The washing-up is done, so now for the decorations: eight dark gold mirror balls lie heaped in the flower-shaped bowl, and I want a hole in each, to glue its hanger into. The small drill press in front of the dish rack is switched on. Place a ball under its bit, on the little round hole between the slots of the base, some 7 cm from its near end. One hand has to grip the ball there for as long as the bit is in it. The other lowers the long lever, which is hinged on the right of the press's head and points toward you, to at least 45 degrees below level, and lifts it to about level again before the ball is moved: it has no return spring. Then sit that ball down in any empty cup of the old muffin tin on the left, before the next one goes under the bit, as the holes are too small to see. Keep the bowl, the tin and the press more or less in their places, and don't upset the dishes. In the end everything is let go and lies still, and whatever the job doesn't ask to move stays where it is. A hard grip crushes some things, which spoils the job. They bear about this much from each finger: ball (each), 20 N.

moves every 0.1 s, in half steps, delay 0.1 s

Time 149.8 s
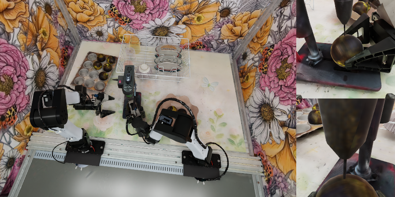C563 R478715346461516591592499539057 L456708343595530511511502401081

R504504498
R506506500
R506506500
R506506500
R504504498
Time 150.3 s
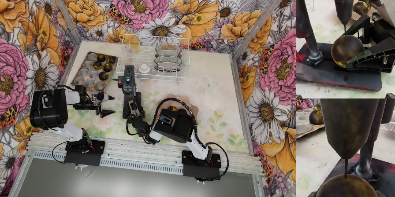C563 R478715346461516590592499540057 L456708344595530511511502401081

hold
hold
hold
hold
R500500500500500500527
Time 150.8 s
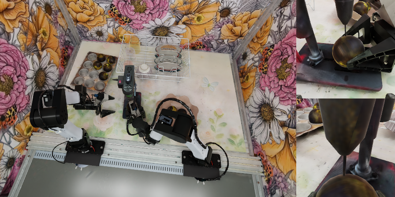C563 R478715346461517590592498540057 L456708344595530511511502401081

R500500500500500500527
R500500500500500500516
hold
hold
